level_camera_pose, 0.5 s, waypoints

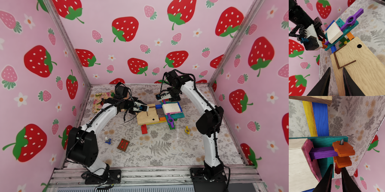R 184 711 545, -5 97 22, -19 -23 96, 22. L -1 673 455, 80 55 23, -18 60 -78, 30. Camera 893, 0 78 63, 100 0 0
R546678386495597522481477596022 L500668364580555523482560422030

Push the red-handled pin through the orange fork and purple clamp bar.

R546677387494597525483474595022
